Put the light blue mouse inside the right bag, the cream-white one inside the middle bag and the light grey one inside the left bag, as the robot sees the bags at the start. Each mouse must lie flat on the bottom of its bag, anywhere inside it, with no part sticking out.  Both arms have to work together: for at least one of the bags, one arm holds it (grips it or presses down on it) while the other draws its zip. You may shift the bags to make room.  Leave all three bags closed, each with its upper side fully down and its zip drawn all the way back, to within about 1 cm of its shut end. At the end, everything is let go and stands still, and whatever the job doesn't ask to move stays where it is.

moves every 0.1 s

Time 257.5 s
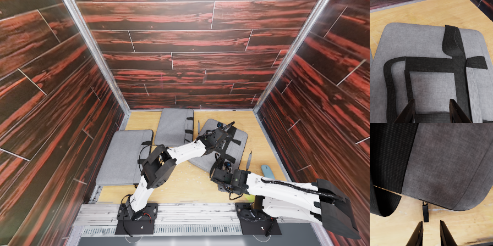C551 R558689291505598520599498486024 L555669354542567561587491451041

R495491505505497504500 L502497500
R496493503504497503500
R498496502502497501500
hold
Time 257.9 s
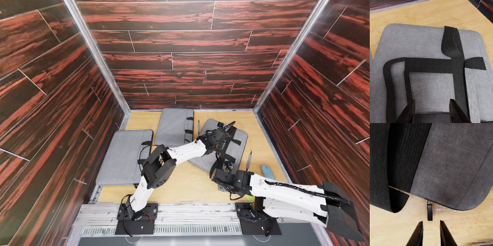C551 R557688292502597523599501488024 L556669354542567561587491451041

hold
hold
hold
R499505499500502500500
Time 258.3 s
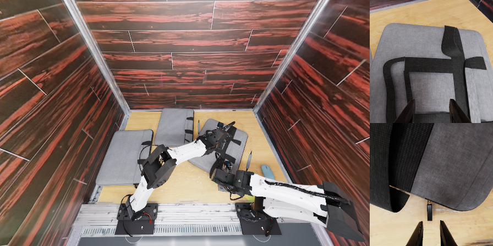C551 R557688292502597523599501490024 L556669354542567561587491451041

R498509499
R498513498500504500500
R497516497500505500500
R497512498500505501500
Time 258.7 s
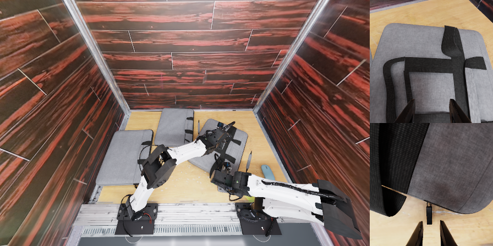C551 R557691291503597523599500489024 L556669354542567561587491451041

R497511500500504501500
R498510500500503501500
R499511500
R500512500
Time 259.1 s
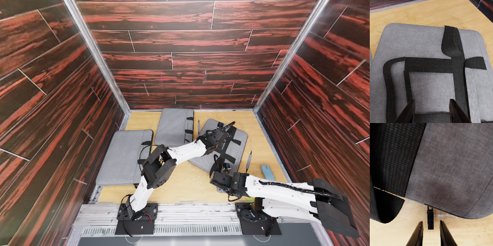C551 R557693291503597523599500488024 L556669354542567561587491451041

R499512500
R499512500
R499509500
R499506500
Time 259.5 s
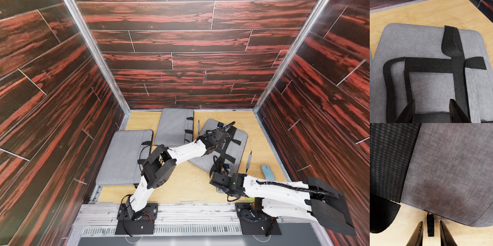C551 R556696291502597523599500488024 L556669354542567561587491451041

R499503500
R500503499
R501503499
R501503499
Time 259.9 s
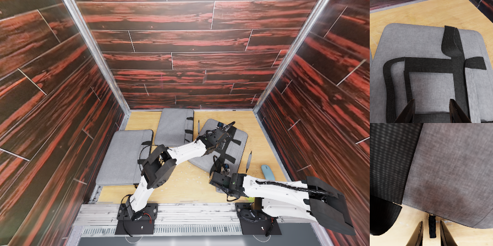C551 R556696292502597524599501487024 L556669354542567561587491451041

R501502499
hold
hold
hold
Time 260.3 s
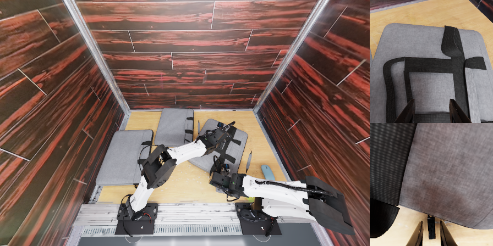C551 R556696292503597523599501486024 L556669354542567561587491451041

R500500498500500500488
R500500497500500500488
R500500498500500500481
R501500499500500500487
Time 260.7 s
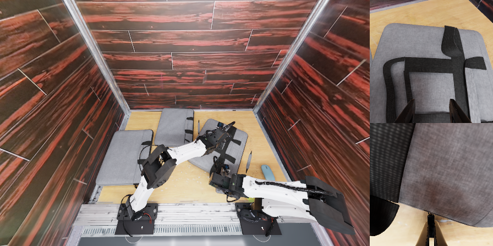C551 R556697291503597523599501486008 L556669354542567561587491451041

R501500500500500500492
R501500500500500500492
R501500500500500500492
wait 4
R501499500500496500492 L514502499
R502498500501492500492 L528505499
R502498500501488500492 L539510498500501501500
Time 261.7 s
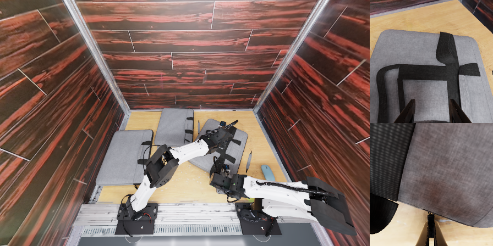C551 R556697291502597523599501488008 L560667355543565563586490451041

R501498501501486500492 L539518493498502503500
R501498502502484500492 L535522493497501504500
R501498502502484500492 L531522495497500505500
R500498502502487500492 L517517496497499505500
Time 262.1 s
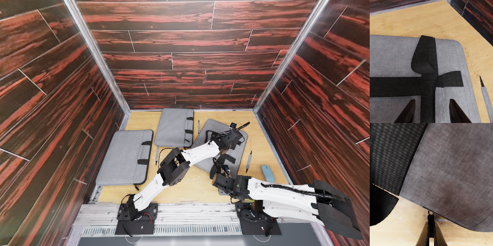C551 R558697290499597524600501502008 L577670355547563562585489448041

R499498503502487500492 L509521496497499505500
R498498504502486500492 L505525496497499505500
R498498504502488500492 L503521498498499504500
R498498504502488500492 L504525497498499504495
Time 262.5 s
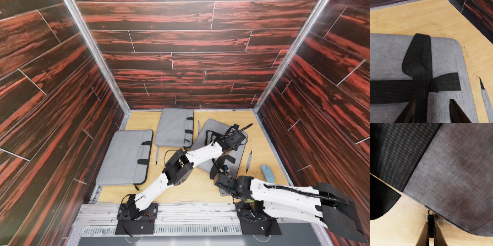C551 R559697290497597524599501511008 L580673355546564561585489448041

R498498504503488500492 L503525496498499504495
R498498504503488500492 L503520497499499503500
R498498504503487501492 L500519497499499503500
R498498504503486501492 L499517497
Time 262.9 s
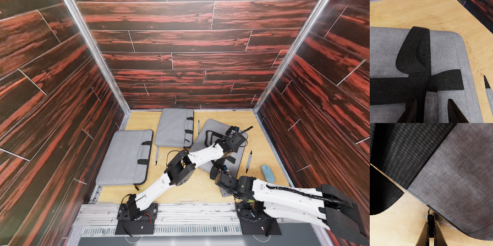C551 R559697290494597524598501522008 L582679354545566561585491448037

R498498504502488501492 L498514498
R497498505502488501492 L498517498
R497498505503487501492 L498520498
R497498505503489501492 L497522497
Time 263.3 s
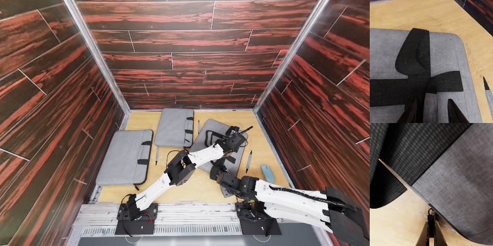C551 R560697290492597523595501531008 L582679354545565562585490448037

R497499505503488501492 L497524497498500503500
R497500505503486501492 L496525497498500503500
R497500505503488502492 L497523497498500503500
R496500505503492502492 L497521497498500503500
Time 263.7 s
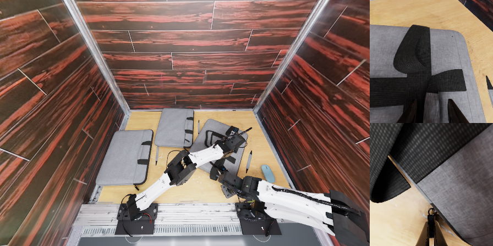C551 R561697290489597523591501540008 L582681354545565561585490448037

R495500504502495502492 L497518497498500503500
R495500504502497501492 L497516497
R495500504502497501492 L497515497
R495500504502497501492 L497514497
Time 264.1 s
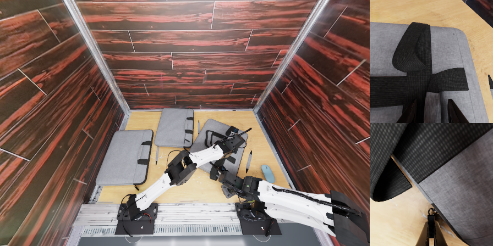C551 R561697290489597523591501542008 L582682354545565561585490448037

R495500504502498501492 L497512498
R496500504 L497511497
R496500503 L497511497
R496500503 L496511497498500503500
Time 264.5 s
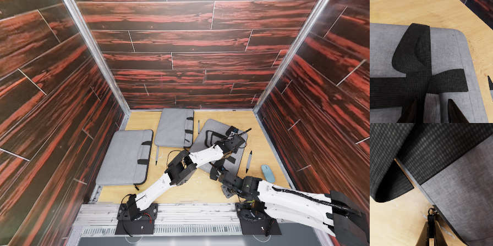C551 R560697290488597523590500543008 L582682354545565562585490448037

R497500503 L496511497498500503500
R497500503 L496511497498500503500
R497500503 L496510497498500502500
R497500503 L496510497498500502500
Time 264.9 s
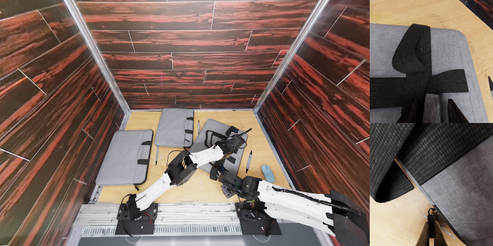C551 R560697290488597523590500543008 L582682355545564562585491449037

R497500503 L496510497497500503500
R497500503 L496508498497501502500
R497500503 L496508497497501503500
R497500502 L497508497497501503500
R497500502 L497508496497501503500
R497500502 L497508497497501503500
R497500502 L497507497497501502500
R498500502 L497507496497501502500
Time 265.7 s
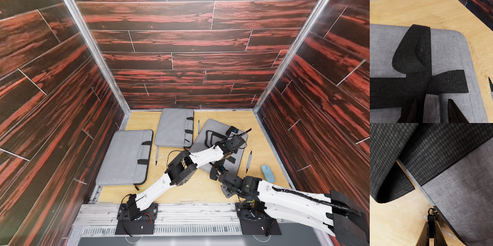C551 R560697291488596524590500543008 L582682355545563563585490449037

R498500503 L497507497498501502500
R498500502 L497507497498501502500
R497500502 L497507497498501502500
R497500502 L498506496498501502463
R498500502 L498505496498501502463
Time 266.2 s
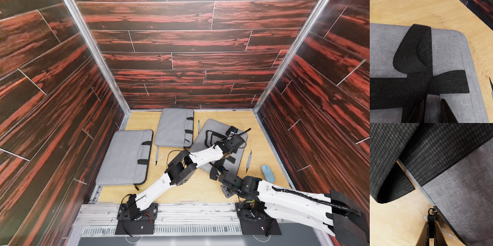C551 R560697291488596524590501543008 L582682355545564563586490449020

R498500502 L497508495498501502480
R498500501 L496510495499501502480
R498500501 L495511494499501502480
R498500501 L495511495499501503490
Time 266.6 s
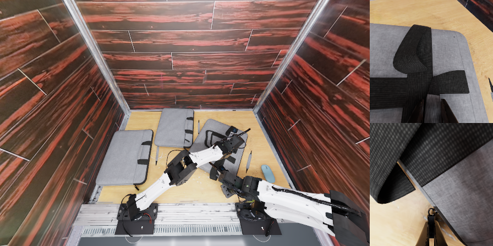C551 R560697291488596524590500544008 L582682355545563563586489449020

L495511495498501504490
L495512495498501504490
L495512495498501504490
L495511494498501504490
L495511495498501504490
L495511495498501504490
L495512495498501504490
L495511494498501504490
L495511495498501504490
L495512495498501504490
L495511495498501504490
L495511495498501504490
R505499496497501499492 L495512495498501504490
R510499492494502498492 L495511494498501504490
R514499488491500497492 L495512495498501504490
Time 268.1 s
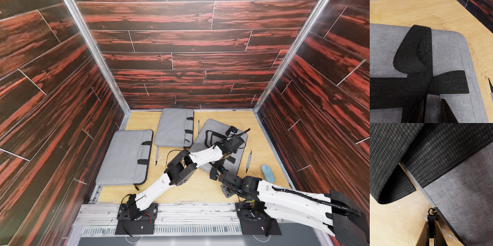C551 R560697291488596524590501544008 L582682355546563563586489450020

R518499486489500495492 L495511495498501504490
R521499483488497494492 L495511495498501504490
R524499480488495492492 L495511495498501505490
R528499478488490491492 L495511495498501505490
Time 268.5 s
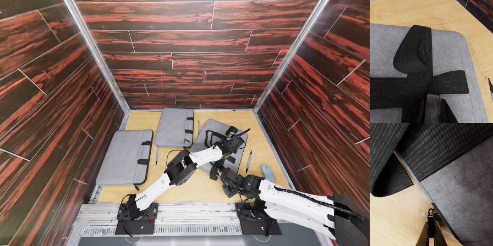C551 R562697290486597518587503549008 L582682355546563563586488450020

R531499477488486491492 L495511494498501505490
R535499478489481490492 L495511494498501505490
R538500480490479490492 L495512494498501505490
R539500483491480490492 L495512494498501505490
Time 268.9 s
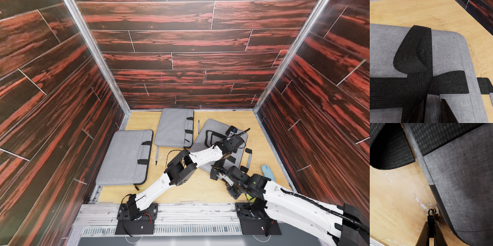C551 R567696288485598512576504565008 L582682356546562564586488451020

R540501486493482490492 L495513493498502506490
R539500490495485491492 L496513492498503506490
R536500494497488492492 L497512490498503506490
R529499498498490496492 L498512490498503505490
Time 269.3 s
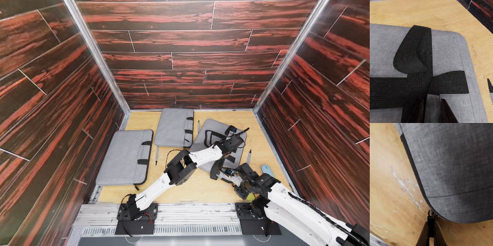C551 R577696288487599509570502572008 L581682356545562564587488451020

R524498500500490498492 L498512490498503505490
R521498503502491500492 L498512490498503505490
R517498504503490502492 L498511490498503505490
R512498505503491504492 L498511490498503505490
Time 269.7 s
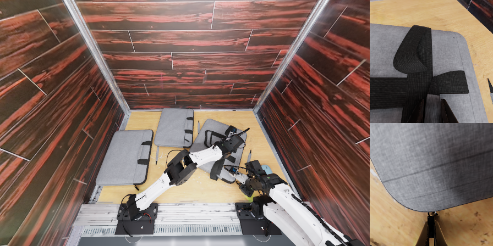C551 R583697291487598512569500573008 L581682356545562564587488452020

R508498506503492506492 L497511492498503505490
R503497510506494509492 L497511493498504505490
R501497514508496511492 L497511494498504505490
R501497519510498513492 L496511494498504505490
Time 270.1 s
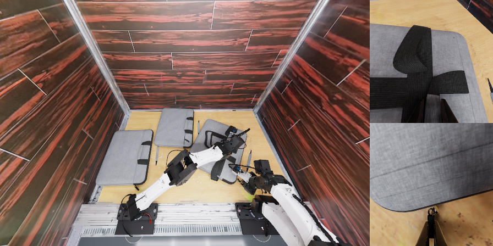C551 R587697296479596519567500574008 L582682355544562565587488452020

R502496523512499515492 L496511494498504505490
R504496526514498517492 L496511494498504505490
R506496528516497517492 L496511494498504505490
R507495529517496516492 L496511494498504505490
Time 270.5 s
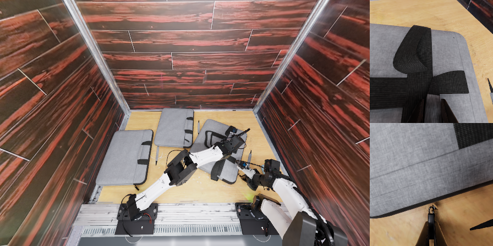C551 R589696302466589530570502572008 L582682355544562565587488452020

R509495530517495514492 L496511494498504505490
R511495530515495513492 L497511494498504505490
R512495530514495511492 L496511494498504505490
R514495530511495508492 L496511494498504505490
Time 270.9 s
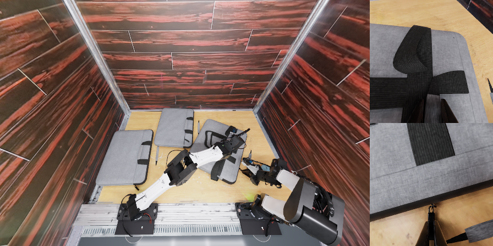C551 R593696311453578541568502574008 L582682355545562565587488452020

R514495529509495506492 L497511494498504505490
R514496529506494505492 L496511494498504505490
R516496529505494504492 L496511494498504505490
R517496530504494503492 L496511494498504505490
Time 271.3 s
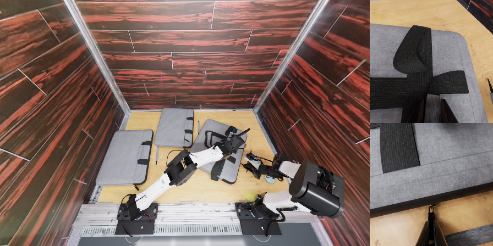C551 R598696321445572542562502578008 L582682355545562565587488452020

R517496529504495503492 L497511494498504505490
R517496529503496502492 L496511494498504505490
R518496530502497502492 L496511494498504505490
R519496531501499500492 L496511494498504505490
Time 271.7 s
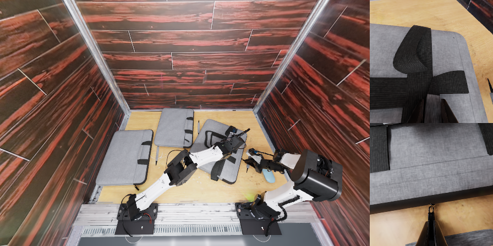C551 R602696329441570540558502581008 L582682355545562565587488452020

R520496532 L496511494498504505490
R521496532500501498492 L496511494498504505490
R522496534500502498492 L496511494498504505490
R524496535498503496492 L496511494498504505490
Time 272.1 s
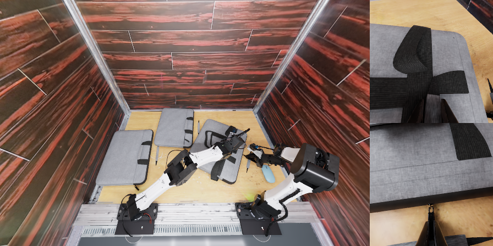C551 R606696336441570539557502582008 L582682355545562565587488452020

R524496535497503494492 L496511494498504505490
R525496535496503492492 L496511494498504505490
R527496534494503490492 L496511494498504505490
R528496534493503489492 L496511494498504505490
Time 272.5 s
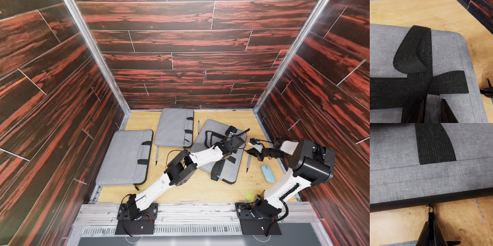C551 R612696346444574537556501583008 L582682355545562565587488452020

R528496533493504489492 L496511494498504505490
R521496523494504492492 L496511494498504506490
R519496519494504492492 L496511494498504506490
R518497517494503492492 L496511494498504505490
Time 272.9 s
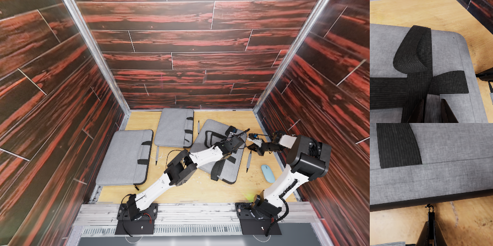C551 R616696354450580534556500583008 L582682355545562565587488452020

R519496518493503492492 L496511494498504505490
R516496514494503494492 L496511494498504506490
R514497511494503494492 L496511494498504506490
R513497508494503495492 L496511494498504505490
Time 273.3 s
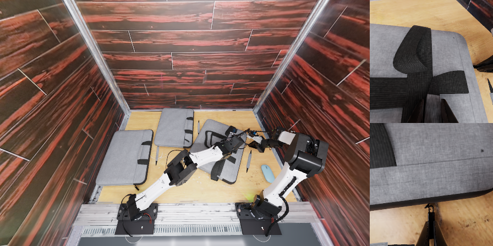C551 R618696358454583532556499583008 L582682355545562565587488452020

R513496509494503495492 L496511494498504505490
R513497508494502495492 L496511494498504506490
R512496507494502495492 L497511494498504506490
R511497507494502495492 L496511494498504505490
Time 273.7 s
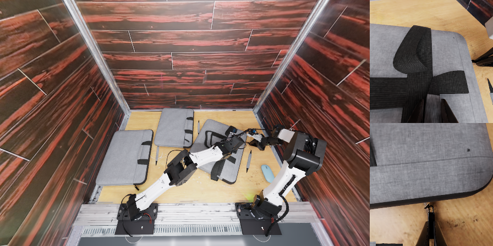C551 R620696361456585530556499583008 L582682355545562565587488452020

R509497504495502496492 L496511494498504505490
R508497502495503497492 L496511494498504505490
R506497500496503498492 L497511494498504506490
R506496501496502498492 L497511494498504505490
R506497500496502498492 L497511494498504505490
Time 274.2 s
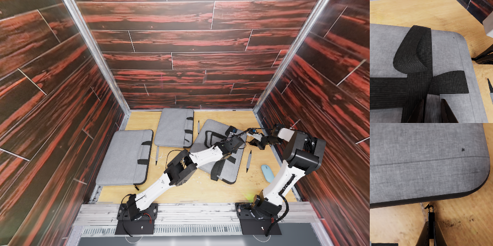C551 R621696362458586529556499583008 L582682355545562565587488452020

R506497500496502498492 L497511494498504505490
R506496500497502498492 L497511495498504505490
R505497499498502499492 L496511495498503505490
R503497499 L496511495498503505490
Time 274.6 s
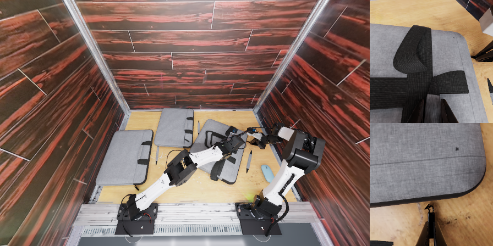C551 R622696363460587528556500583008 L582682355545562564586488451020

R501497499 L496511496498503505490
R501497500 L495512496498502505490
R500497500 L495512496498502505490
R500497500 L495511496498502505490
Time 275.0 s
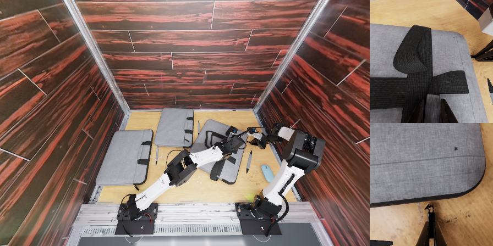C551 R623696362461588527556500583008 L582682355545562564586488451020

R500497500 L495511497498502505490
R500497500 L495511497498502505490
R499498500 L495511497498502505490
R499498501 L495511497498502505490
R499498501 L495511498498502505490
R499498501 L494511498498502505490
R505498506499499498492 L494511498498502505490
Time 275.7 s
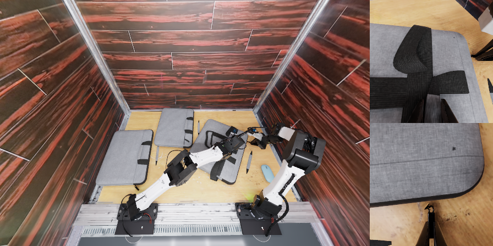C551 R623696362461588527557500582008 L582682354546562563586488450020

R511498512498499496492 L494511498498501505490
R515498516497497493492 L494512498498501505490
R515499516497496491492 L494512498498501505490
R514500516498494489492 L493513498498501505490
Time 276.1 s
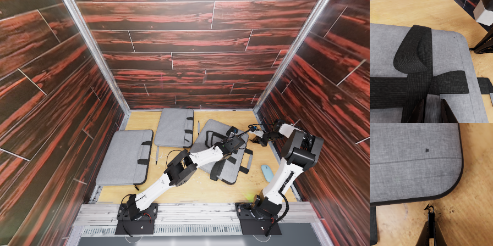C551 R627695366464590524557501582008 L583682354547562563585487449020

R513500516499492487492 L493513499498501506490
R511501519500490487492 L492514499499500506490
R510501521501489488492 L493513499499500506490
R507501525502488489492 L492514500499500506490
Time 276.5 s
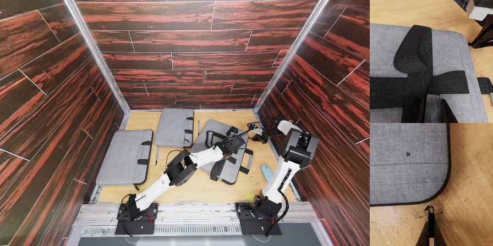C551 R629695370468593519552501585008 L583682354547562563585487449020

R506501527503487489492 L492514500499500506490
R503501527503486488492 L492514500499500506490
R499501527504485488492 L492514500499500506490
R497500528505485487492 L492514500499500506490
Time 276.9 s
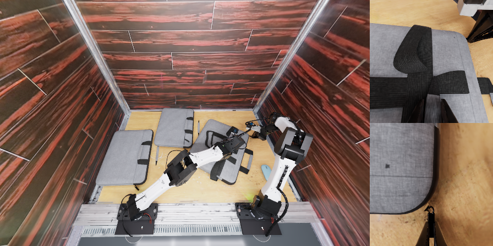C551 R629695375471595515545499589008 L583682354547562563585487449020

R495500528506485487492 L492514500499500505490
R492500528506484487492 L492514500499500506490
R488500530507482488492 L492514500499500506490
R485499531508480488492 L493513500499500505490
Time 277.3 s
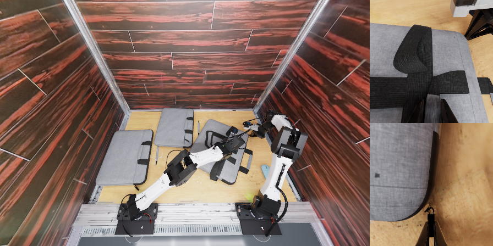C551 R628696378477597511537498593008 L582682354546563563586488450020

R483499530509479489492 L494512499499501505490
R482498529509479490492 L495511499499501504490
R479497529509479491492 L497510498499501503490
R480497527509481493492 L497511498498501503490
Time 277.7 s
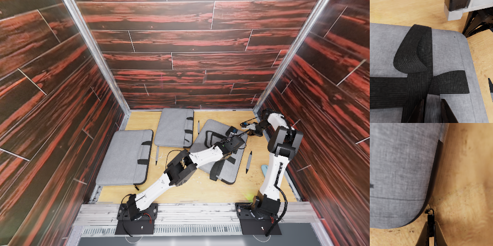C551 R627696381483598510526495596008 L582682354545563563586489450020

R478497526509482494492 L497510498498501503490
R476497525509483496492 L497511497498502503490
R474497526509483496492 L498510497498502503490
R475497525508485497492 L498511497498502503490
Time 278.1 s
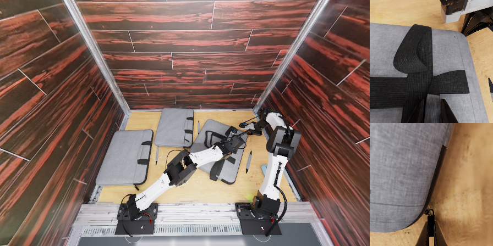C551 R626696383487599510520493598009 L581682354545563563586489450020

R473497525508485498492 L498510497499502503490
R471497524508485499492 L498510497499502503490
R471497523508486499492 L498511497498502503490
R471497522507486499492 L498511497498502503490
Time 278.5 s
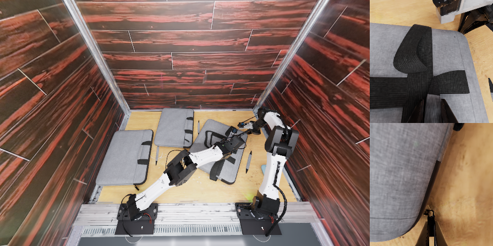C551 R624697385489599511517491598009 L581682354545563563586489450020

R473497520507487500492 L498510497498502503490
R474497518507487501492 L498510497499502503490
R476497516506488501492 L498511497499502503490
R477497516506489501492 L498511497499502503490
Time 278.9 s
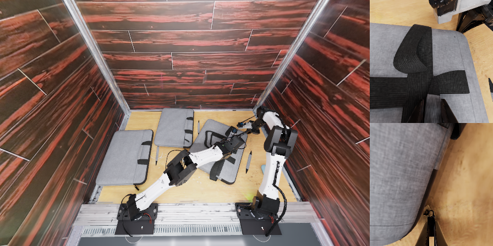C551 R624697385489599511515491598009 L581682354545563563586489450020

R477497516506489501492 L498510497499502503490
R477497516506489501492 L498510497499502503490
R479497514506490502492 L498511497499502503490
R484497511505493502492 L498510498499502503490
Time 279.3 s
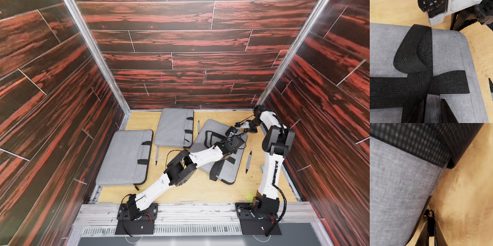C551 R619697388490599513507488599009 L581682354545563563586489450020

R492497507503496503491 L498510498499502503490
R498497504502499503491 L499510498499502503490
R498497504502500503491 L499510497499502503490
R498498503502502503491 L499510498499502503490
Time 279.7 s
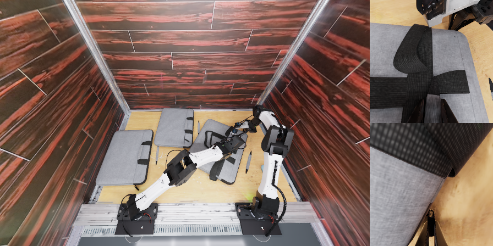C551 R618697388489599513504488599009 L581682354544563563586489450020

R498498503502502503491 L499510498499502503490
R499498503502502503491 L499510498499502503490
R498498503502502503491 L499510498499502503490
R499498503502502503491 L499510498498502502490
R499498503502502503491 L499510498499502502490
R499498503502502502491 L499510498499502503490
R499498503502501502491 L499510497499502503490
R499498503 L499510497498502502490
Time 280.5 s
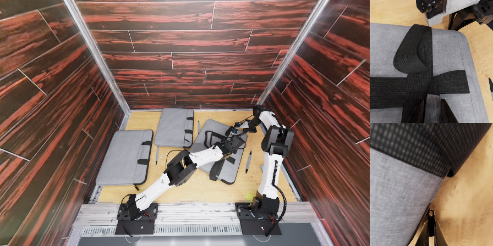C551 R618696389488598513504487599009 L581682354544563563586489450020

R499498502 L499510498498502502490
R500498502 L499510498498502503490
R500499502 L500510497499502502490
R500499502 L500510497499502502490
